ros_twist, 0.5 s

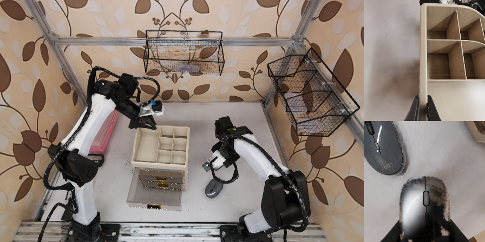R 280 -226 112, 17 4 -98, 79 60 16, 55. L 334 65 278, -5 -63 -77, -100 7 0, 9. Camera -129 -58 883, 63 1 -78, 1 -100 -1

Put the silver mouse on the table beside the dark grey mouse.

right_twist: {linear: {x: 0.029, y: -0.006, z: -0.102}, angular: {x: -0.06, y: 0.21, z: -0.03}}
right_gripper: {position: 0.049}
left_twist: {linear: {x: 0.000, y: 0.000, z: 0.000}, angular: {x: 0.00, y: 0.00, z: 0.00}}
left_gripper: {position: 0.003}
